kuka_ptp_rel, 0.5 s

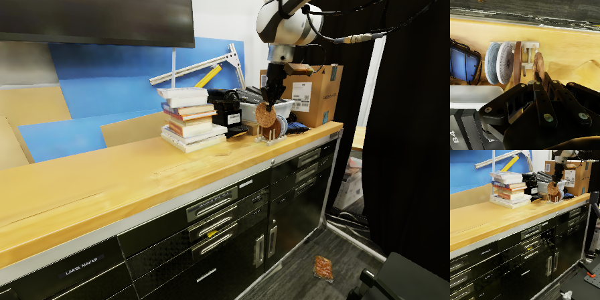R joints -15 19 -5 -86 7 115 -29, 671 -212 501, 16 4 -99, -12 99 2, 10. Camera 158 338 626, 78 -50 -38, -55 -83 -4

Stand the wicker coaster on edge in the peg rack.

PTP_REL {A1 -0.31, A2 -0.30, A3 0.36, A4 -0.58, A5 0.01, A6 0.54, A7 0.02}
GRIP(0.3)
